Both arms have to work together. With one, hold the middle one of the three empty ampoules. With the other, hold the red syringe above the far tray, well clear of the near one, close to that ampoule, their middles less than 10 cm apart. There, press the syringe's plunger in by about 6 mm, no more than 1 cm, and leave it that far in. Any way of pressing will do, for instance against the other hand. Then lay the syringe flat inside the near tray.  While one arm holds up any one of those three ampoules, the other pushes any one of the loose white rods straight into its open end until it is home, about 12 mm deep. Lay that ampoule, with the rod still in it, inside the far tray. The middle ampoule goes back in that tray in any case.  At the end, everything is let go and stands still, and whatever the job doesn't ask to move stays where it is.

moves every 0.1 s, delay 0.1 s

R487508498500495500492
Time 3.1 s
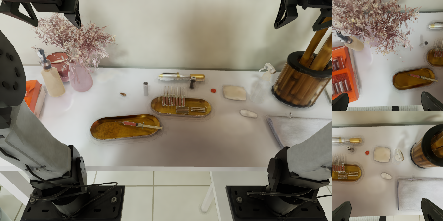C544 R577545368498587549600501501092 L441547365500588547600500499092

R474515497500490500492
R464520495500486499500
R473511494501489499500
R473510493502490499492
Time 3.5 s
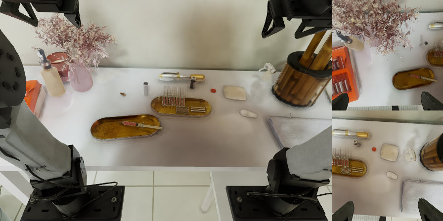C544 R569551368493588547599502512085 L441547365500588547600500499092

R470513494502488499492
R463517492501486500500
R474512493501490500500
R474512494501490500492
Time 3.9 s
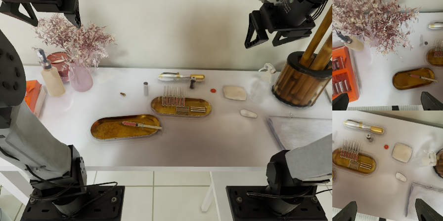C544 R558556366487588545597501526077 L441547365500588547600500499092

R470513494502489500492
R464517493501486500500
R475512493501491500500
R475513494501491500492
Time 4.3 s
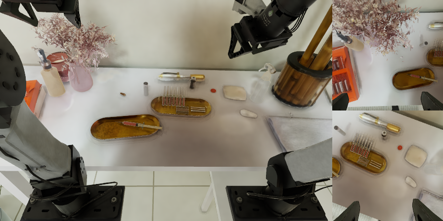C544 R548562365481588543592500540070 L441547365500588547600500499092

R471514494501490500492
R464518492500487500500
R475513494500491500500
R475515495500491500492
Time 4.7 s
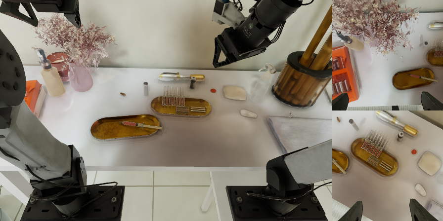C544 R538567363476588540585499553063 L441547365500588547600500499092

R470518496499490500492
R464524494498487500500
R474519495498491499500
R474518494498490499492
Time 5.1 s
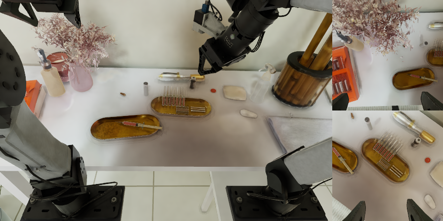C544 R528572362471588537578499563055 L441547365500588547600500499092

R470518495499488500492
R464523494499486500500
R474519493498489499500
R473519492498488499492
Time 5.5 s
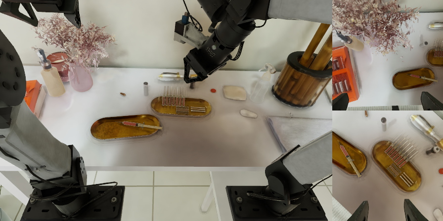C544 R518578361468589533569498572048 L441547365500588547600500499092

R468519493499486500492
R462524491498484500500
R473520491498487500500
R472519491498487500492
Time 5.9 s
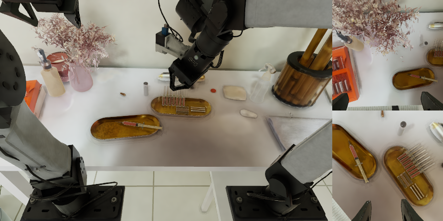C544 R508584360465589529559498581040 L441547365500588547600500499092

R468518492498486501492
R461523490498483500500
R470515492498487501500
R468512493499486502492
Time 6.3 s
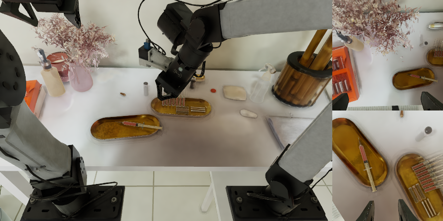C544 R499592358463590522548498588033 L441547365500588547600500499092

R463510496500485503492
R456514495500482503500
R466507496500487503500
R469507498500489503500
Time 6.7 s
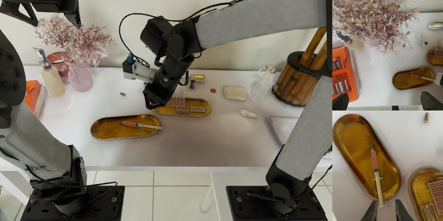C544 R490600356462591515535499594025 L441547365500588547600500499092

R469508500501490504500
R468511500500490504500
R477508497499492503500
R481505499500495504500
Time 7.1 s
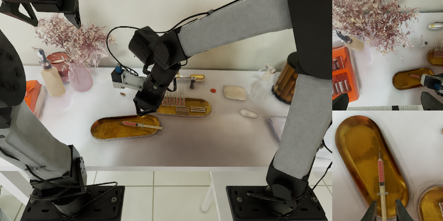C544 R484606355462592511526499596025 L441547365500588547600500499092

R483503501501497505500
R485506500500497504500
R489509498499498502500
R491510497498498502500
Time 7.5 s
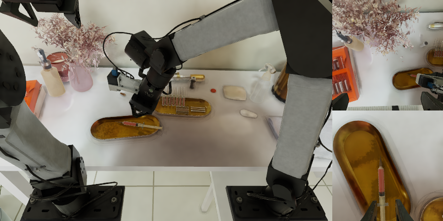C544 R480608356459591512525498597025 L441547365500588547600500499092

R492509496498498502500
R493509496
R494511494
R495511494
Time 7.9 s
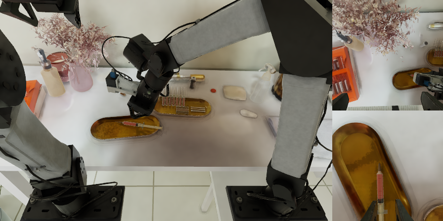C544 R479610357458590513524498597025 L441547365500588547600500499092

R497509493497498500500
R498507493497498500500
R497505493
R497504493
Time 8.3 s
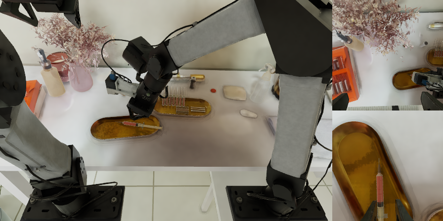C544 R478612357458590512524498597025 L441547365500588547600500499092

R497504493
R497504493
R498503494
R499502496
R500501498
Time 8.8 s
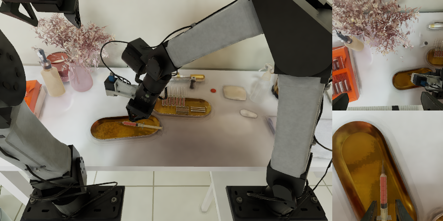C544 R478612356458590510523499597025 L441547365500588547600500499092

hold
hold
hold
R499505500
R498509499
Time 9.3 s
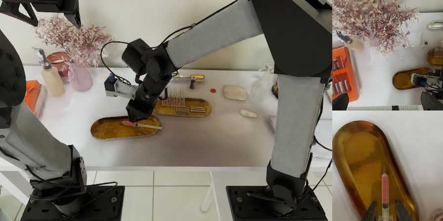C544 R477613356458590510522500597025 L441547365500588547600500499092

R499509499
R499508499
R498507500
R498507500
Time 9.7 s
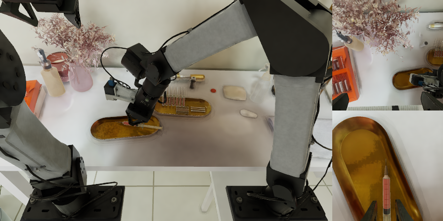C544 R477616355458590509522500598025 L441547365500588547600500499092

R499508500
R499508501
R498507502
R499505501
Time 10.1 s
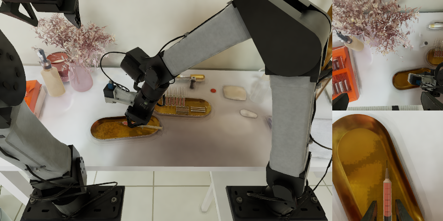C544 R476618355457590509521500598025 L441547365500588547600500499092

R500502501
hold
hold
hold
R500500501501501500475
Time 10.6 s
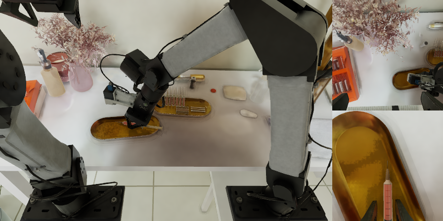C544 R476619355458590509521500598025 L441547365500588547600500499092

R500500501501501500475
R501500501501501500491
R501499501501501500491
R501500501500501499491
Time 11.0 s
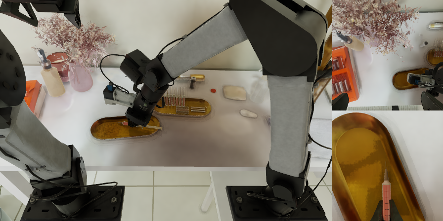C544 R476619355457590509522500598009 L441547365500588547600500499092

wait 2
R500495502501500500491
R499490502502500501491
R498483503503500503491
R496476504504500505491
R495468505505500507491
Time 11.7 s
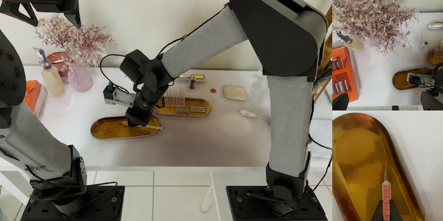C544 R476619355457590510522500598009 L441547365500588547600500499092

R494462506506500508491
R502455506503506508491
R510451505500512506491
R511453506499513506491
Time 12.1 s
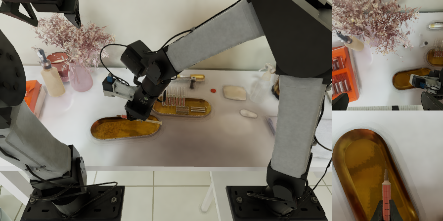C544 R476611355454588513524498597009 L441547365500588547600500499092

R519459512498517507491
R528465517496521508491
R525473516497517506491
R528477513496517506491
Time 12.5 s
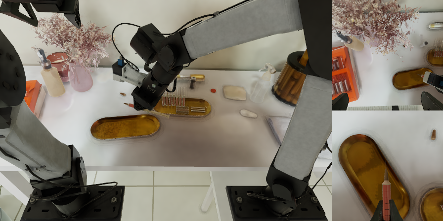C544 R483601357454587518540503592009 L441547365500588547600500499092

R532480511496517506491
R532481511496516505491
R532478512496516506491 L513504500498506502491
R533478511496516507491 L527509501496512504491
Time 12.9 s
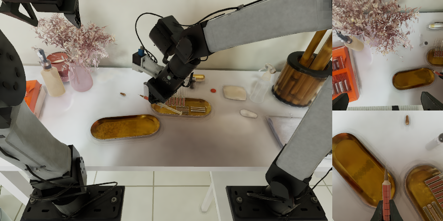C544 R493598361456587522556508583009 L441547365500589546600501498090

R531481509496515507491 L529509501496513504495
R531479510496515507491 L529511500495514505491
R533479510495516507491 L530511500495515506491
R530481509496514507491 L527511500496514506500
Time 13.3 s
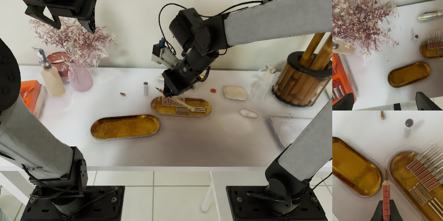C544 R504594364458587525569513571009 L452550365504591542598503483077

R530482510496515507491 L528511500495515506491
R533483510495515507491 L530511501495516507491
R529485509496514507491 L527510501496515506500
R528484511497515508491 L529509502497515506491
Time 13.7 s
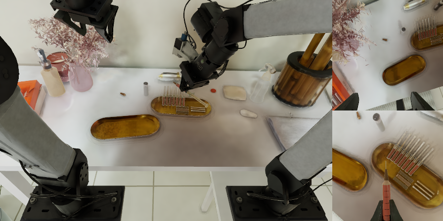C544 R516592368460588527581519556009 L463554365506593535594507466067

R529485511496516508491 L532509501496517507492
R524487509497513507491 L527508502497515506500
R522487510497514507491 L528507503497516506491
R522487511497516507491 L532504504498517506491
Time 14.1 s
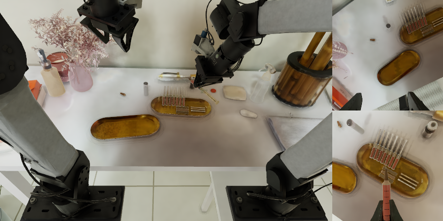C544 R526591371462588528588525540009 L473559365506596527586509450057

R518486510498514506491 L529501504499515505495
R519486513499515507491 L530502505499516504491
R522486516498517507491 L533501505499518505491
R519486515499514506491 L530499505500516504500
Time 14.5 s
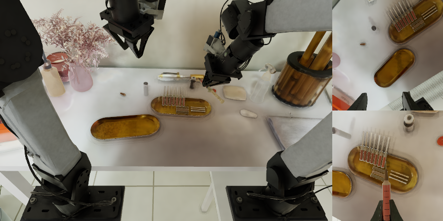C544 R533592373465589529593529523009 L483563365505598521576510436044

R520488517499515506491 L531503505499517504491
R522489521498517507491 L533504505499518504491
R519489519499515506491 L528502505499516503500
R520490520498516506491 L529507505498518504491
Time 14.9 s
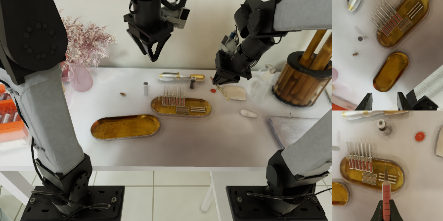C544 R541592376468590531595532505009 L494566365503599515563510423033

R523490521497518506491 L531510507498520504491
R519489519499514505491 L525507506499517503500
R519490518499515505491 L523513506498517503500
R522490520499516506491 L524517508499518503500
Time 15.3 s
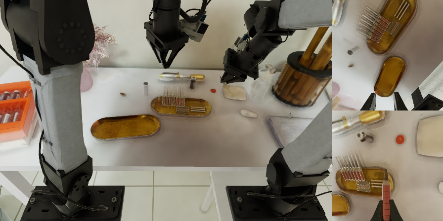C544 R548593380471590531593535487009 L502572366500600509548508413024

R521490520499515505491 L523515508499517502500
R521491519498515505491 L522521510499518503500
R521490519498516505491 L520524513499519502500
R522490520499515505491 L520524512500519502500
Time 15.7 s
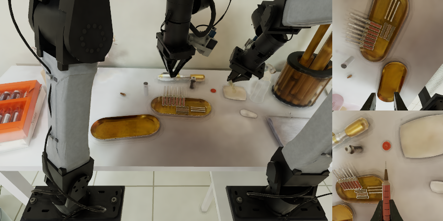C544 R555594383473591530589536471009 L507580367496600505534506406024

R515490516501511504491 L517529511499519502500
R508489512503505503491 L515533510498520503500
R503488510504502502491 L512537508496519504500
R503488510504501502491 L510542506495519506500
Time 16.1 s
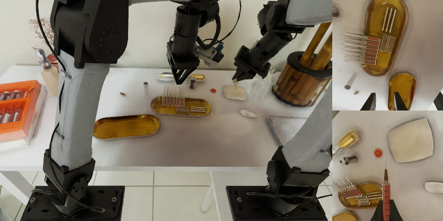C544 R559595385474592530584537460009 L512590371495600504517505402024

R503488510504501502491 L510542505496519505500
R503488510504501501491 L508534504497516504500
R502490508503500501491 L505530502498512503485
R500494505 L503527501499507501485
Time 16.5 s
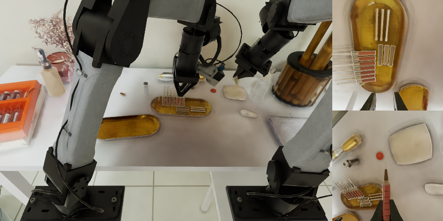C544 R559593387474591532584538460009 L514602373491600501502501400020

R500497502 L503525500499505501493
L502518499499504501500
L502516499499503501500
L502515499
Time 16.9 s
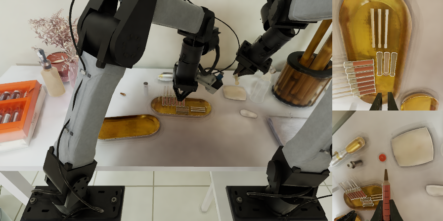C544 R559592388473590533583539461009 L515609373491600501499501400009

L502515499
L502515498
L502514499
L502514499
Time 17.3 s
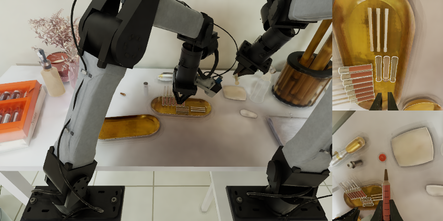C544 R559592388473590533583539461009 L515612373491600501499501400009

L502514499
L501512498
L501508498
L502506499
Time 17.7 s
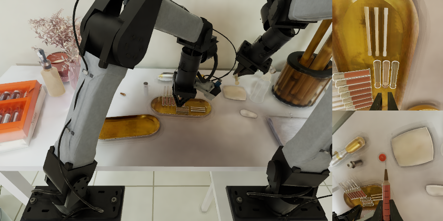C544 R559592388473590533583539461009 L514615373491600501499501400009

L503504500
L503504500
L503504500
L503503500
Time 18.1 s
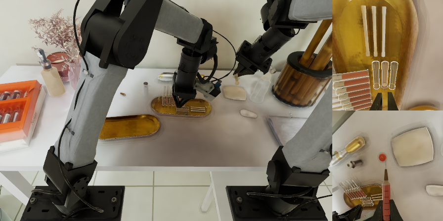C544 R559592388473590533583539461009 L514615373490600500498500400009

L502501500
hold
hold
hold
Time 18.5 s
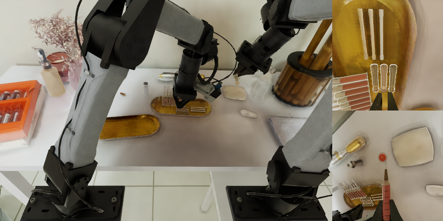C544 R559592388473590533583539461009 L515616372490600500497500400009

L502501502
L503503504
L503503504
L503499504
L504495505
L504495505
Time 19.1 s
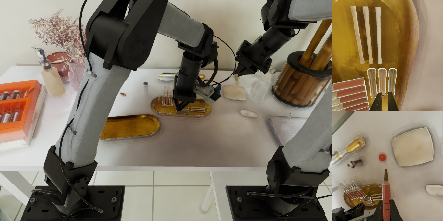C544 R559592388473590533583539461009 L515618372489599499496498400009

L504495505
L504495505
L503495504
L502496503
L501497502
L501498501
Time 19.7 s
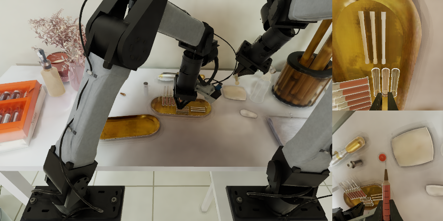C544 R559592388473590533583539461009 L515617373490599500496500400009

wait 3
L499502499
L499505499499500501500
L498506498
L497508497497500502500
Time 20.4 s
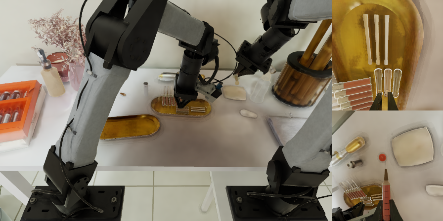C544 R559592388473590533583539461009 L516617374491600501496500400009

L496511496497500502500
L497511496497500502500
L497508497498500502500
L497507497
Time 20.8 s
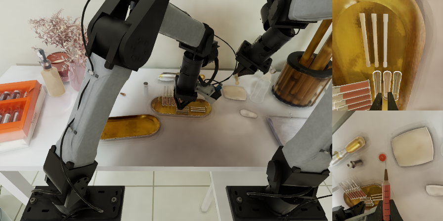C544 R559592388473590533583539461009 L516618373490599500496499400009

L497506497
L497506497
L497506497
L497506497
L497505497
L498505497
L498504497
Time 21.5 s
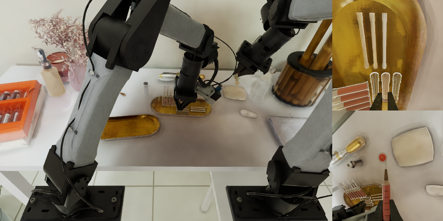C544 R559592388473590533583539461009 L516619373489599499496499400009

L498503498
L498503498
L499501499
hold
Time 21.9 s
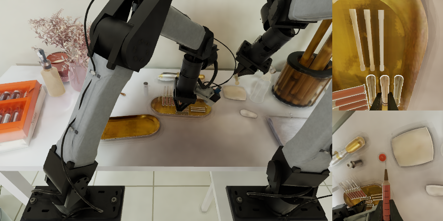C544 R559592388473590533583539461009 L515620373488599498496498400009

hold
hold
L500499500500500500491
L500499500500500500491
L500499500500500500493
